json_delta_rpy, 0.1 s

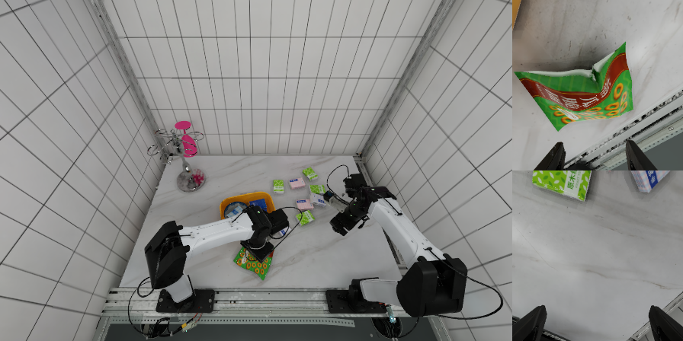R 248 -286 143, 16 -1 -99, 63 -77 11, 93. L 140 50 112, -3 0 -100, -68 -73 2, 55. Camera -120 48 890, 65 1 -76, 0 -100 -1

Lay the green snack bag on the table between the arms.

{"left": {"position": {"x": -3.7, "y": 5.9, "z": 2.5}}}
